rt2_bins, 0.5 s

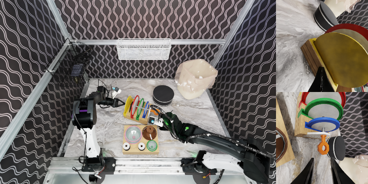R 256 -75 141, 74 35 -58, 67 -23 71, 35. L 396 179 85, 14 -88 -45, -62 -43 66, 0. Camera -130 56 870, 63 1 -77, 1 -100 -1

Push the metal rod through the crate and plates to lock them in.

0 128 128 127 127 128 128 154 128 128 128 127 127 128 255
